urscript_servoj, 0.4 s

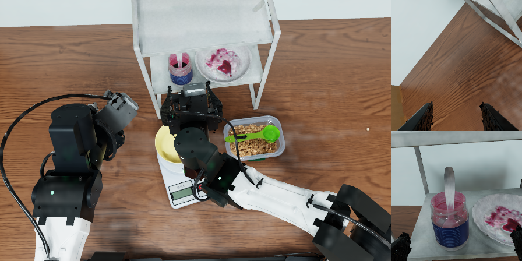R joints 57 101 59 35 49 6, 377 72 265, 99 10 -9, 10 -99 -1, 74. L joints -3 57 55 -34 -5 49, 319 253 281, 81 8 -58, -41 -64 -65, 35. Camera 33 40 911, 36 3 -93, -1 -100 -3
servoj([0.9990, 1.7647, 1.0252, 0.6143, 0.8583, 0.1020]) # right
rq_move(45) # right
servoj([-0.0473, 0.9972, 0.9605, -0.5865, -0.0959, 0.8588]) # left
rq_move(154) # left

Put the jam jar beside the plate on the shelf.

servoj([1.0026, 1.7431, 1.0079, 0.6016, 0.8591, 0.1110]) # right
rq_move(42) # right
rq_move(153) # left
